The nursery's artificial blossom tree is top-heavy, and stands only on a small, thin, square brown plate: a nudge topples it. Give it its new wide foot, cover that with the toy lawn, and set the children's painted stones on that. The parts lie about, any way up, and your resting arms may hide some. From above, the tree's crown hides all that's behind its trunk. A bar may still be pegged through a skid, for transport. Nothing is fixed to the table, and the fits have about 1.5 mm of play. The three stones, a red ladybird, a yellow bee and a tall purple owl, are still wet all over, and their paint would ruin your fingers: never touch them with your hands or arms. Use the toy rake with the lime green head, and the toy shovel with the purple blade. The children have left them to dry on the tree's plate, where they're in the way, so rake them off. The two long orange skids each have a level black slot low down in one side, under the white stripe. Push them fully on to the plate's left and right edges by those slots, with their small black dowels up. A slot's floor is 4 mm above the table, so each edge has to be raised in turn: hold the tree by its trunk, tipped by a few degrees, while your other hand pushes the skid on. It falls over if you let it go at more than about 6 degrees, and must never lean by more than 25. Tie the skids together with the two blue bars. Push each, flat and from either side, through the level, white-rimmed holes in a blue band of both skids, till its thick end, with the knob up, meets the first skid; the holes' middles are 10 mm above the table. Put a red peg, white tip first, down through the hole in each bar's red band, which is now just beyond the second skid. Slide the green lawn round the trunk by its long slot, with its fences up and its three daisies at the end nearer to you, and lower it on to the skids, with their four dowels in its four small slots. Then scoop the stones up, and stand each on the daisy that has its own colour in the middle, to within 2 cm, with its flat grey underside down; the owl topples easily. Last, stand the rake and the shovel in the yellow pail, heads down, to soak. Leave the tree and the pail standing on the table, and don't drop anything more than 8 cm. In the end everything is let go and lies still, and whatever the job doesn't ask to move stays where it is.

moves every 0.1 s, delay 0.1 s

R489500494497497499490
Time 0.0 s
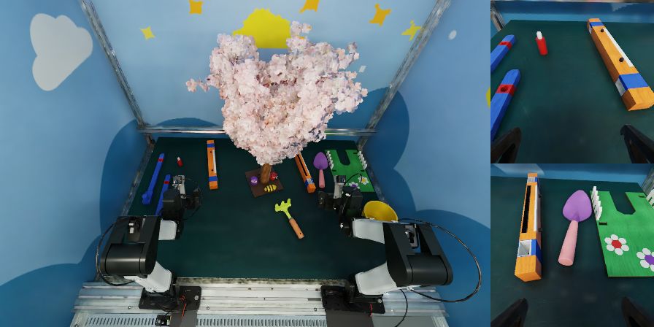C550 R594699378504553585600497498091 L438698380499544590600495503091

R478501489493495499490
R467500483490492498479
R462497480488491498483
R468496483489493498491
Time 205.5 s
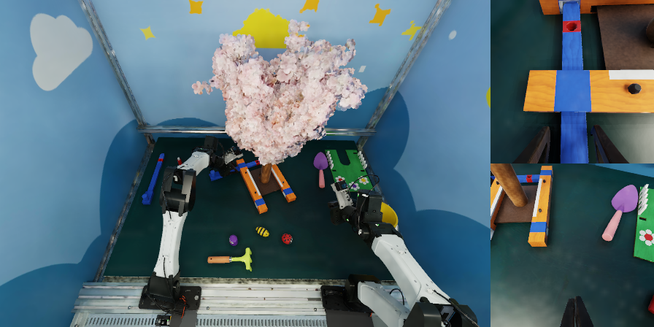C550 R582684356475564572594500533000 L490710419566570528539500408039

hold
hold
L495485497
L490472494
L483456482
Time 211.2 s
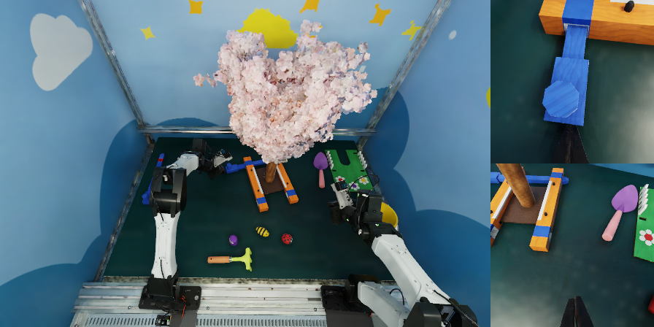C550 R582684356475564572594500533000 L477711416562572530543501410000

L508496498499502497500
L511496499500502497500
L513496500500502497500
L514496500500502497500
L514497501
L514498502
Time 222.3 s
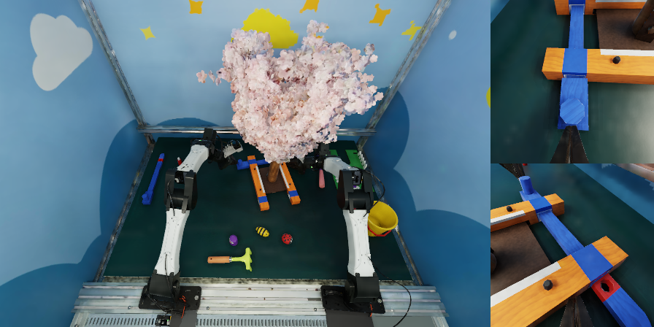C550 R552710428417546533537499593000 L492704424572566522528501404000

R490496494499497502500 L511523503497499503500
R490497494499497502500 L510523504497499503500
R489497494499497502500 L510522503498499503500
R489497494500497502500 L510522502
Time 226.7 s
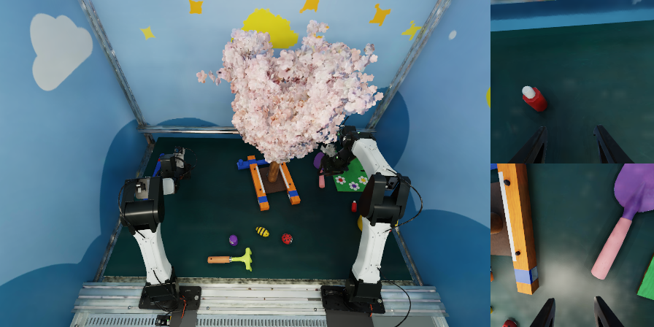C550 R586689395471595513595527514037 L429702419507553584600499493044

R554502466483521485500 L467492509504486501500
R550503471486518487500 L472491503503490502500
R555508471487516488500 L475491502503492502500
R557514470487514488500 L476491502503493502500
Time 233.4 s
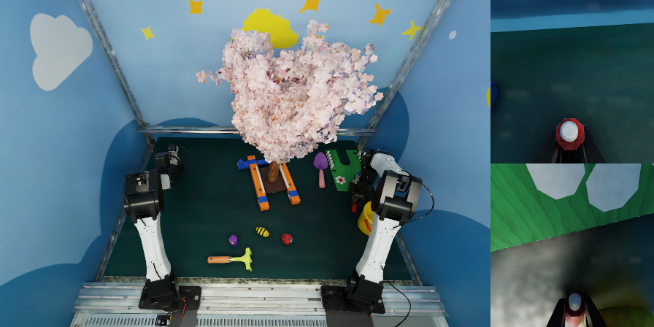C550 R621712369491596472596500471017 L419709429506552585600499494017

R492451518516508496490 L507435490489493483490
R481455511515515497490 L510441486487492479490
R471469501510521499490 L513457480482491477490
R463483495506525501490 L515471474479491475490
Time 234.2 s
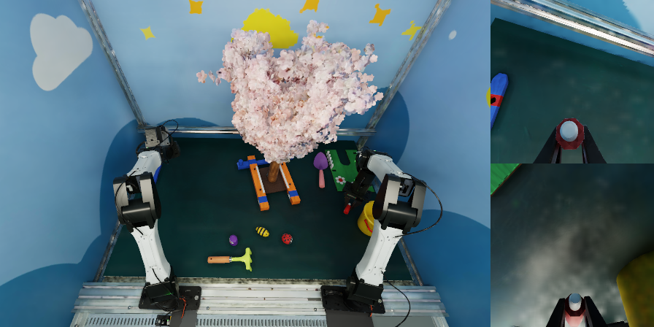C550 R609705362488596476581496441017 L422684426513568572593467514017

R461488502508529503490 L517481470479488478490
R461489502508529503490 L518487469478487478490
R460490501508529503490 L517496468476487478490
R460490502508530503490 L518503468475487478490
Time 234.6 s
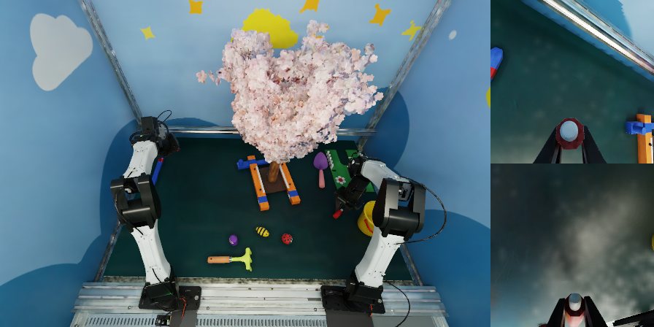C550 R598706357482596478562494422017 L424675422519575564584454530017

R460490503508530503490 L518510468474486479490
R460491503508530504490 L518514467473486479490
R466498506508526504490 L518514468473485480490
R471504509508522504490 L518513469474485481490
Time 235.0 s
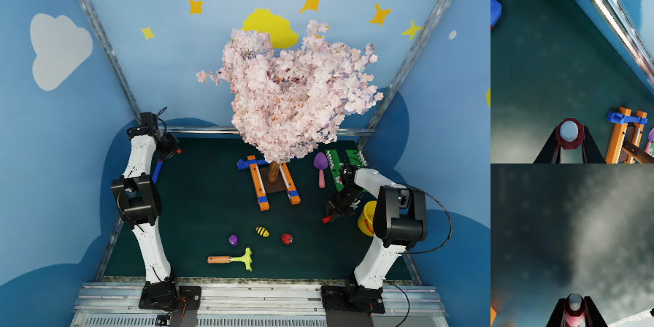C550 R587707351477596482538492408017 L427675417525582552570448549017

R481509515509514503490 L518513468474485482490
R487510518509508503490 L519514467474485482490
R491503521510504502490 L519516468473484483490
R493498520510502502490 L519518468473484483490
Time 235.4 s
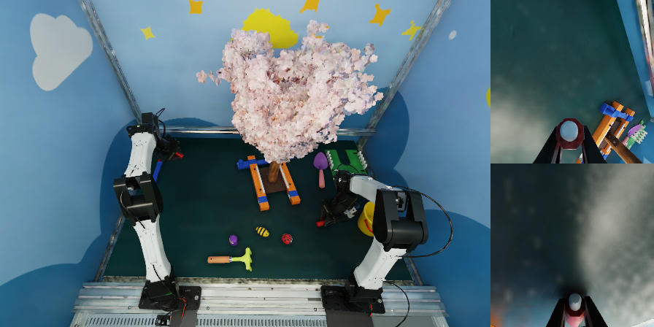C550 R583712349474595484524491403017 L430677411531587539554450568017

R493498519510500502490 L519522468473484484490
R493498519510499502490 L519524468473483485490
R493498519510499502490 L519527468473483485490
R493498519510499502490 L519532467472483486490
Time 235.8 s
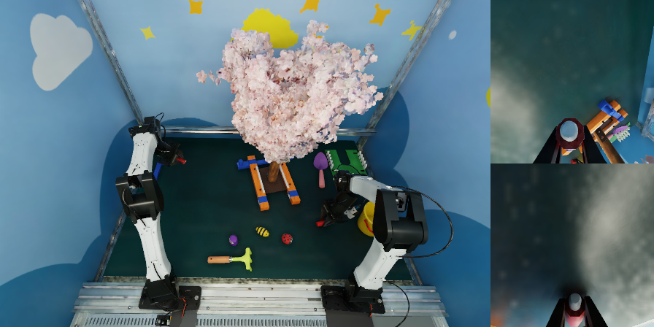C550 R583712349474595485522490403017 L433682407537588528536458583017

R493498519510499502490 L519538466470483486490
R493498519510499502490 L519541466470483487490
R493498519510498502490 L520541467470483487490
R493498519510498502490 L519538467472484488490
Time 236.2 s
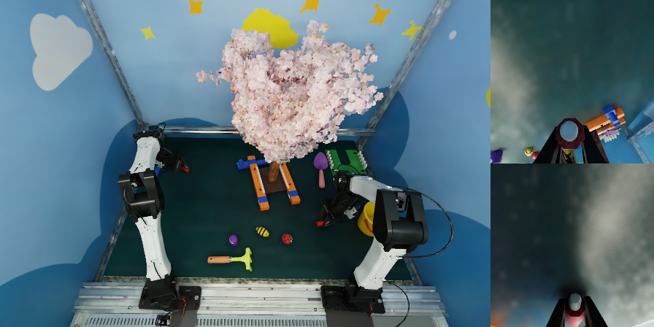C550 R583712349474595485522490403017 L435693401543589516519474595017

R493498519510498502490 L516526474478487490490
R493498519510498502490 L514522478482490492490
R493498519510498502490 L512519482486492494490
R493498519510498502490 L511520482487494495490
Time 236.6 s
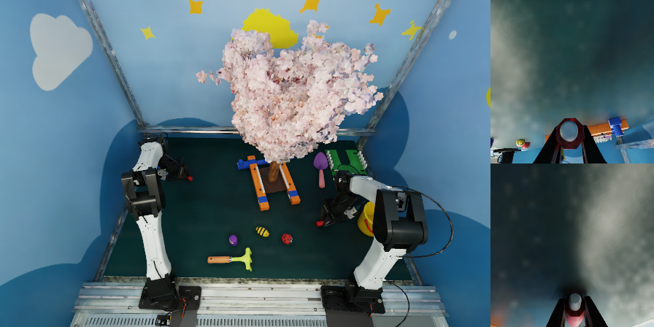C550 R583712349474595485522490403017 L438701397548587507506488599017

R493498519510498502490 L511520482487495495490
R493498519510498502490 L510516484489496496490
R493498519510498502490 L509513484490497496490
R493498519510498502490 L509512484491498496490
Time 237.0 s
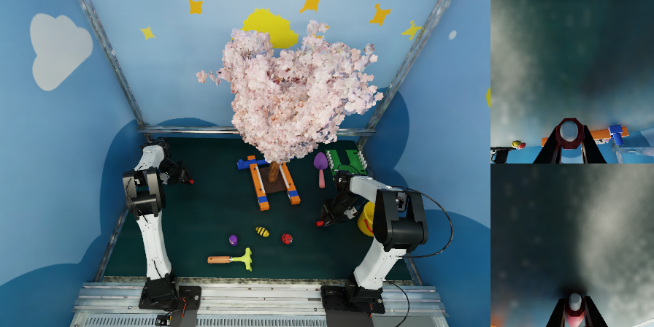C550 R583712349474595485522490403017 L438706396549587506502492600017

R493498519510498502490 L509512485491499497490
R493498519510498502490 L509514484491499497490
R493498519510498502490 L508514484491499497490
R493498519510498502490 L509511483491499497490
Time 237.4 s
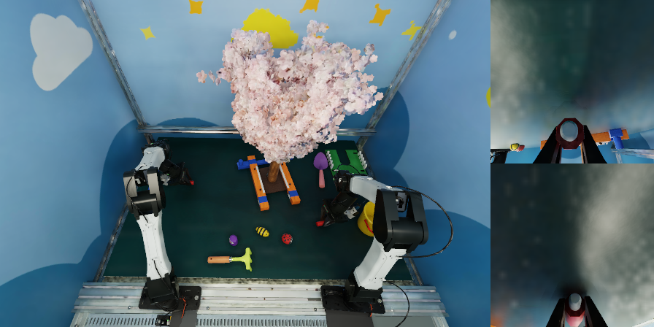C550 R583712349474595485522490403017 L438709396550587506502492600017

R493498519510498502490 L509508484491499497490
R493498519510498502490 L509505484491499497490
R493498519510498502490 L509505483490499497490
R493498519510498502490 L509505483490499497490
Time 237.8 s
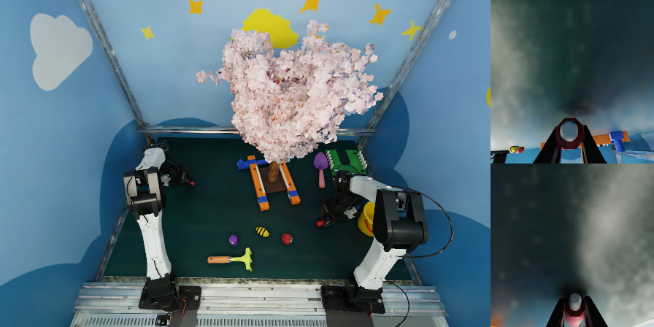C550 R583712349474595485522490403017 L438710397550587506502492600017

R493498519510498502490 L509504483490499497490
R493498519510498502490 L508503484491499497490
R493498519510498502490 L506501486493499498490
R493498519510498502490 L503501490495499498490
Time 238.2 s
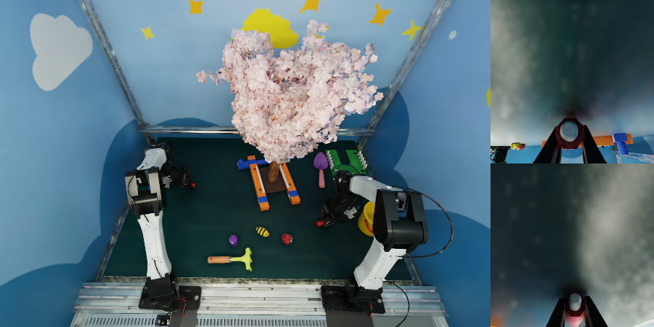C550 R583712349474595485522490403017 L440711394551586502501497600017

R493498519510498502490 L501500495
R493498519510498502490 L500498499
R493498519510498502490
R493498519510498502490
R493498519510498502490
R493498519510498502490
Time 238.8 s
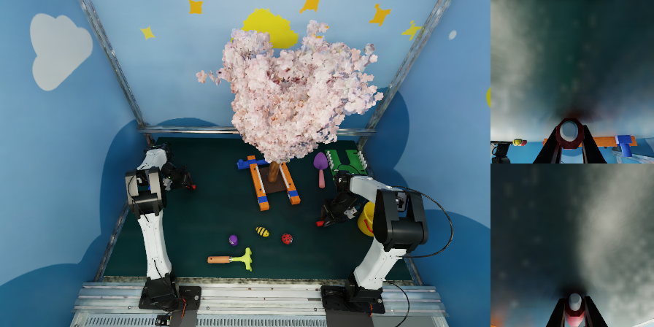C550 R583712349474595485522490403017 L441711392552585499501500600017

R493498519510498502490
R493498519510498502490
R493498519510498502490 L499500502
R493498519510498502490 L498500502
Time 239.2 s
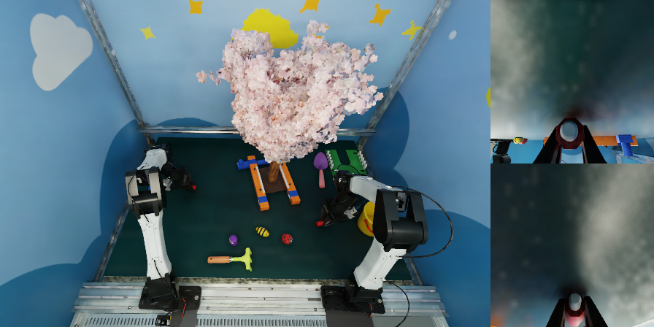C550 R583712349474595485522490403017 L441711392552585498501501600017

R493498519510498502490 L498499502
R493498519510498502490 L498500502
R493498519510498502490 L499500502
R493498519510498502490 L499500502
R493498519510498502490 L499500502
R493498519510498502490 L499500502
R493498519510498502490 L499500502
R493498519510498502526 L499500502501500501526
R493498519510498502526 L499500502501500501526
R493498518510498502521 L499500502501500501521
R494497515508498502500 L499500502
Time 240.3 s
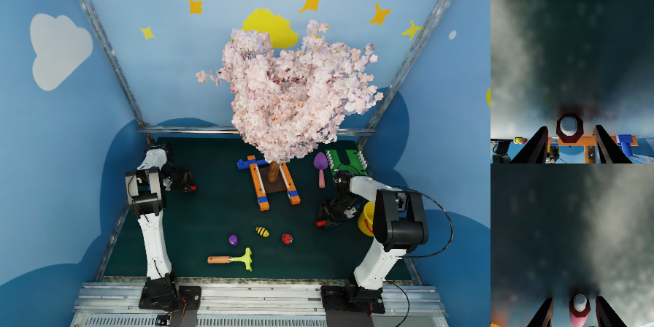C550 R583712350473595487522493403041 L441711392552585499501501600042

R495497513507498501500
R496497512506498501500
R496497511506499501500
R497497510505499501500
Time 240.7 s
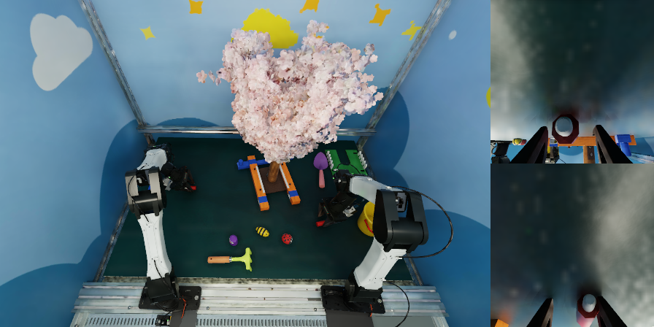C550 R582712352472596490522496403041 L441711392552585500501500600042

R498496505
R499496502
R499496500
R500496499
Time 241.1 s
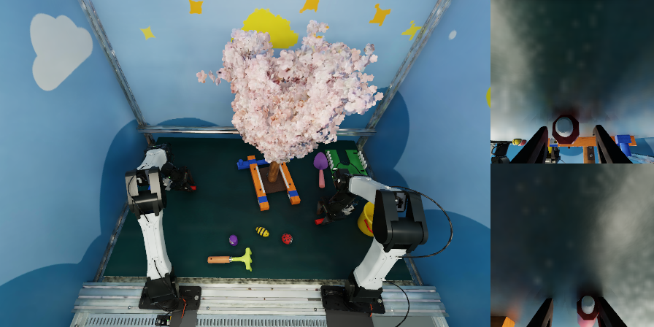C550 R581712354472596493523500403041 L441711392552586500501500600042

R500496499
R500496499
R500497499
R500497500
R500497500
R500498501
hold
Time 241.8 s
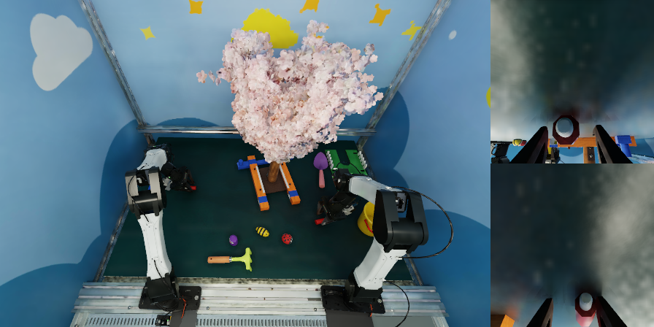C550 R581712353472596493523499403041 L440711392552586499501500600042

hold
hold
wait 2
R502485500 L497484499
R503470500 L495470499
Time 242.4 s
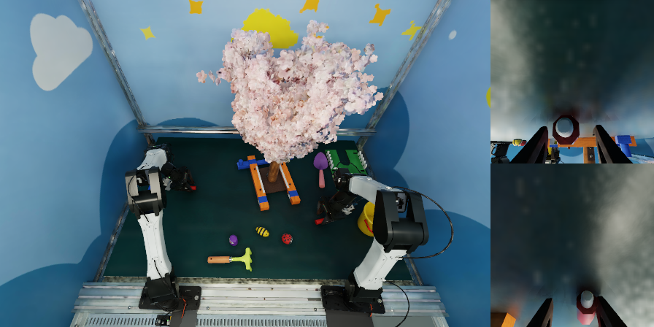C550 R581711354472596493523499403041 L441711392552586499501501600042

R505455496501495499500 L486458497501500506500
R506448488501490499500 L479452494501501511500
R506457476501483498500 L474463487500501518500
R506468468500478497500 L469474486500500523500
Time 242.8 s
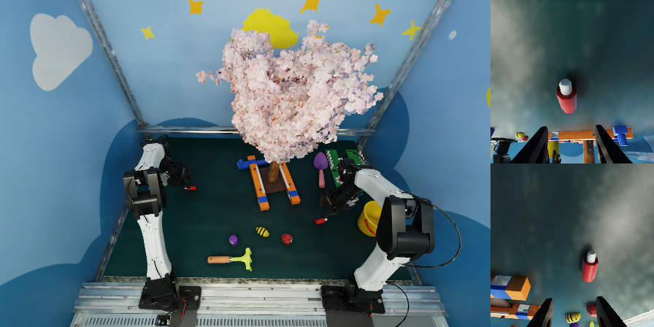C550 R581697355472596497528506404041 L438702393547588499501500600042

R507478464500475496500 L466487483499500527500
R508482466501473495500 L465496483499499529500
R508483469502472495500 L464500485499499530500
R507484469502471495500 L464499490501499530500
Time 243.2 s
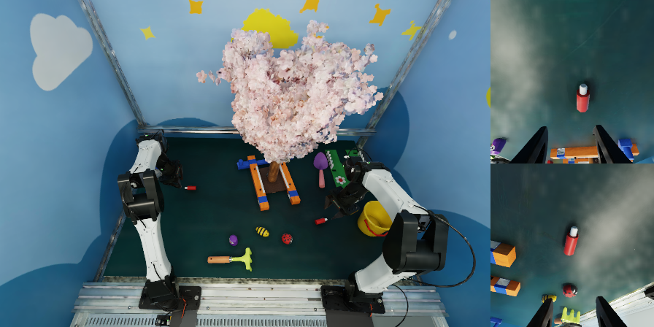C550 R582687347474597496549509413041 L429697387525597498501502600042

R507486471502471495500 L465496495503500531505
R506487472502470495500 L465495496503500531505
R506489475502470495500 L464494496504500532500
R505490477502470495500 L463494496504500532500
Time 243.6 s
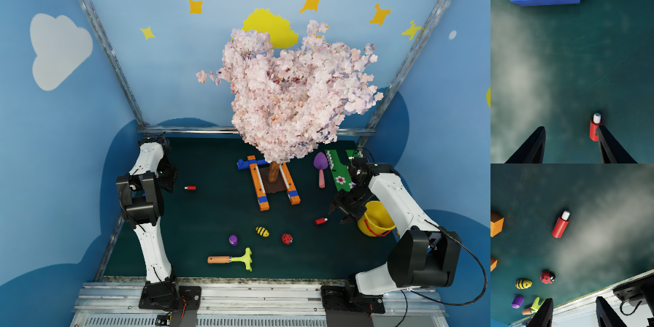C550 R583680339479598494570512430041 L421697383498600496501504600047

R505491479503470495500 L462493496504500533500
R505491482503470496500 L462491497505500533500
R505492484503470496500 L462490497505500533500
R504494487503470495500 L462489497505500533500
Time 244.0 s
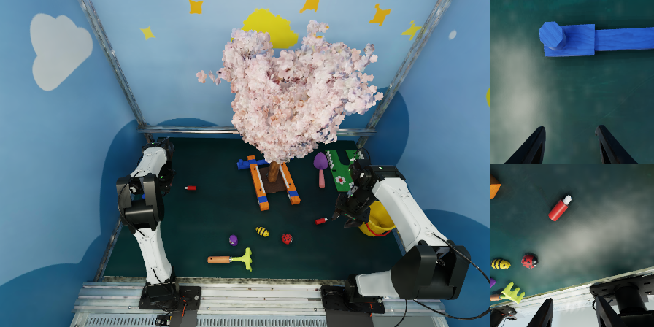C550 R583676333483598494587512453041 L412698378471595496501504600047

R503495490503469495500 L462487499505500533500
R503496492503470495500 L462487499505500534500
R504497494503470496500 L466486500505500531500
R504498495503470496500 L470486501505500528500
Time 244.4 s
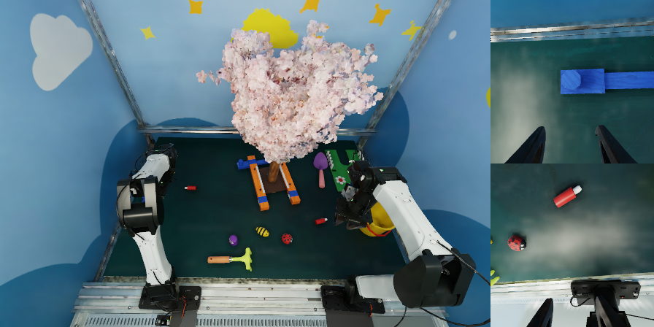C550 R583674330487599493597511480041 L403698375446584496500505600047

R503499497503470496500 L478485505506501520500
R502499498503470496500 L486485506506501514500
R502500499503470496500 L491486507505501509500
R502501500503470496500 L494488506504501507500
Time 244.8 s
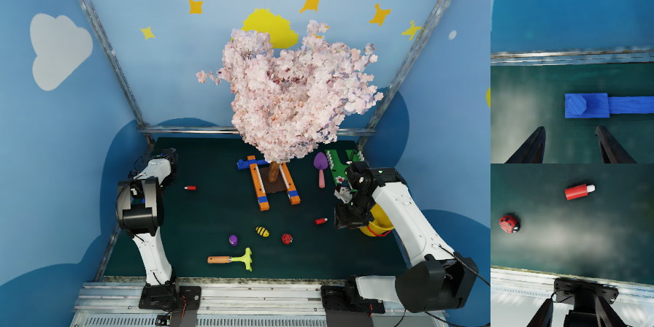C550 R583673328491599492599509508041 L398697374433575498499503600047

R502502501503470496500 L495490505503501506500
R502503501503470495500 L496491504502501505500
R501505503502470495500 L497493503502501504500
R501507504502470495500 L498495502
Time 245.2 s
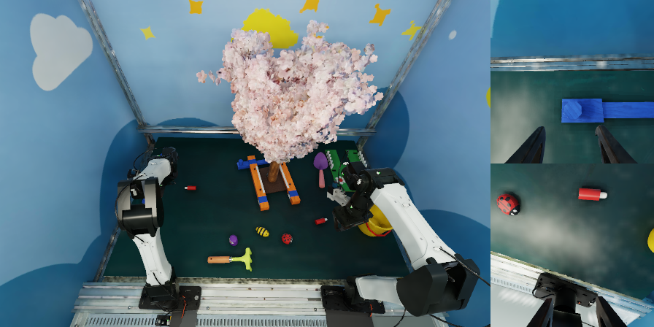C550 R583673327496600494593506537041 L397695375431572499499500600047

R501509505502471496500 L499498501
R501511507502471496500
R500513508501471495500
R500514510501470495500
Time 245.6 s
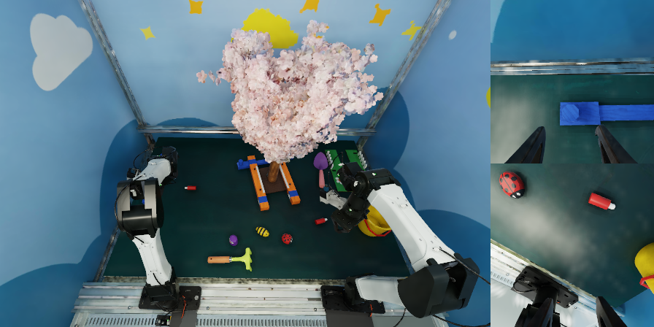C550 R582674328500600495579503561041 L397694376429570501500499600047

R499517513501470495500
R500520514500470495500
R499523517499470495500
R498524519499470495500
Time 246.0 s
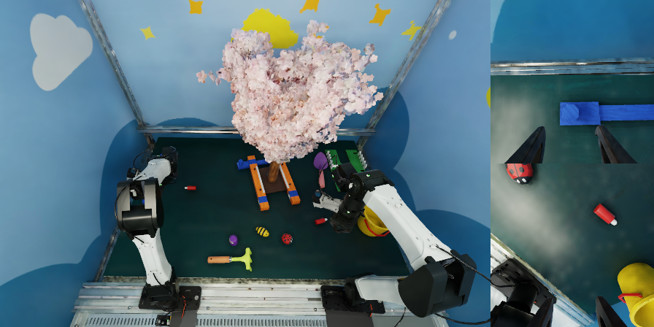C550 R581676330504600498559499581041 L397694376429570501500499600047

R497525521499470495500
R497527521499470495500
R496529523499471494500
R496530524499471494500
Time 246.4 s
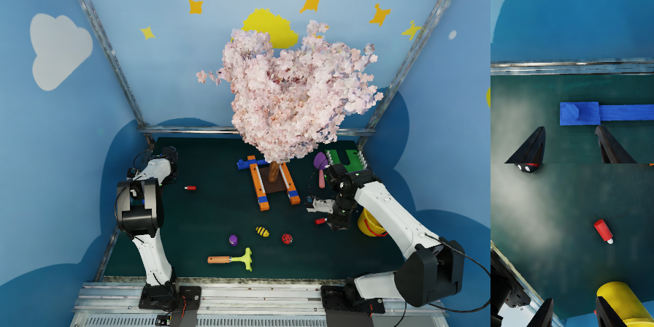C550 R580682335508600499534499594041 L397694376429570501500499600047

R496531526499470494500
R497531525499471495500
R498525519499478496500
R498523517499481496500
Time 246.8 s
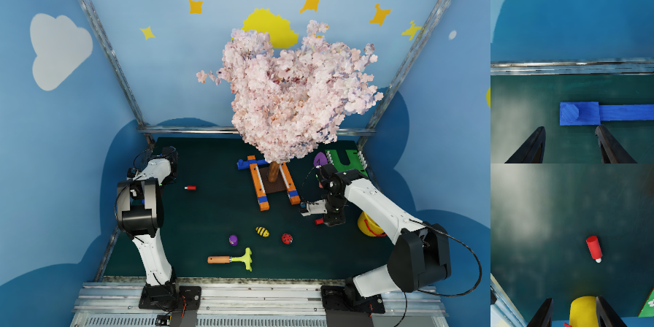C550 R579688342512599501507499600041 L397694376429570501500499600047

R498521515499483496500
R499522513499484496500
R499521511499486496500
R500518507498489496500
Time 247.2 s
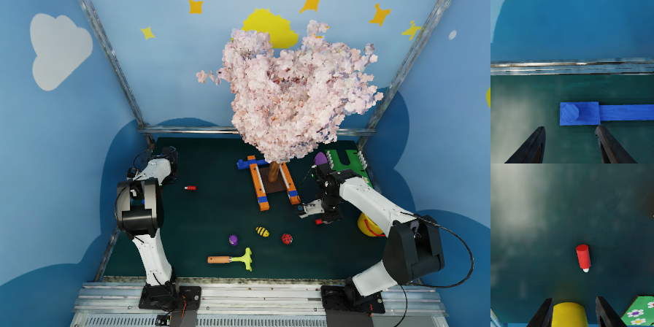C550 R578692346513599503491498600041 L397694376429570501500499600047

R500517506498491496500
R501517506498491497500
R501517506498491497500
R501518506497491497500
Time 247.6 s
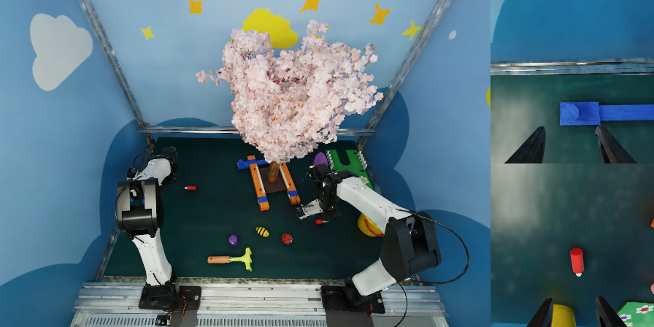C550 R577694348514599505482497598041 L397694376429570501500499600047

R501517504497493496500
R502515502497495497500
R502512500498497497500
R502511499498498498500
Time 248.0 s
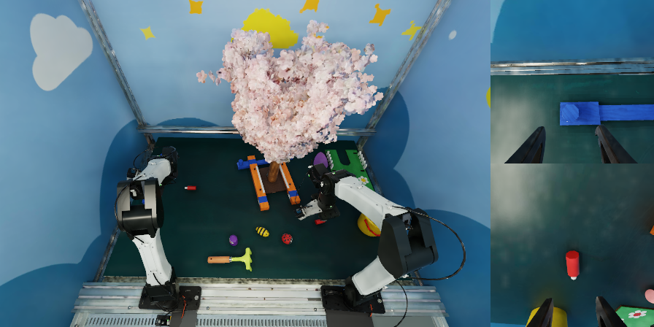C550 R577696350515599506477498597041 L397694376429570501500499600047

R502511499498499498500
R502511498497499498500
R502510498497499498500
R502507499
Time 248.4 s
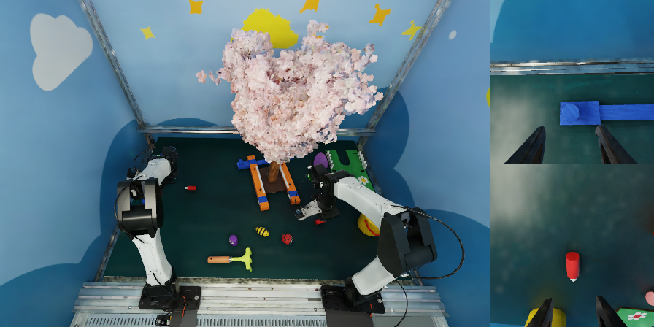C550 R577697350516599505476499597041 L397694376429571501500499600047

R501503499
hold
hold
hold
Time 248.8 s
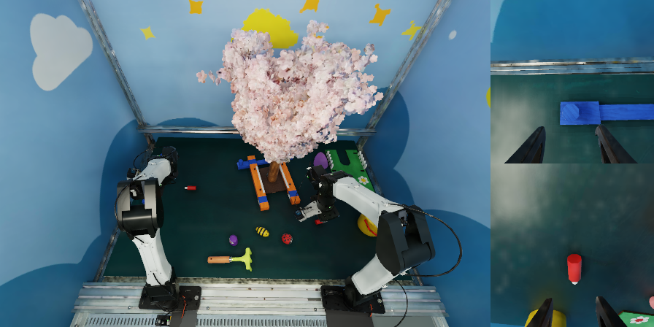C550 R578698350517599504475500597041 L397694375429571501500499600047

R501510500500499500500
R501519501500498501500
R501519501
R501517504501498501500
R500514507502498502500
